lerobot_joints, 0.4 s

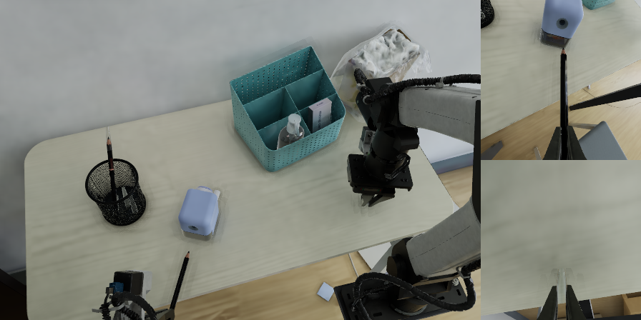R joints -4 84 41 -56 -3 13, 176 -316 30, -15 6 -99, -30 -95 -1, 8. L joints -109 66 19 -16 -45 -81, 47 74 60, 58 -52 -63, -41 -85 33, 6. Camera -119 1 739, 52 -13 -85, -23 -97 1
{"right_j1.pos": -4.3, "right_j2.pos": 84.1, "right_j3.pos": 40.9, "right_j4.pos": -55.5, "right_j5.pos": -2.6, "right_j6.pos": 12.9, "right_grip.pos": 9, "left_j1.pos": -108.7, "left_j2.pos": 66.4, "left_j3.pos": 18.9, "left_j4.pos": -16.3, "left_j5.pos": -45.4, "left_j6.pos": -80.6, "left_grip.pos": 7}

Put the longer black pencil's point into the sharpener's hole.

{"right_j1.pos": -4.1, "right_j2.pos": 84.1, "right_j3.pos": 40.7, "right_j4.pos": -56.6, "right_j5.pos": -2.2, "right_j6.pos": 13.0, "right_grip.pos": 0, "left_j1.pos": -108.7, "left_j2.pos": 66.4, "left_j3.pos": 18.9, "left_j4.pos": -16.3, "left_j5.pos": -45.4, "left_j6.pos": -80.6, "left_grip.pos": 0}
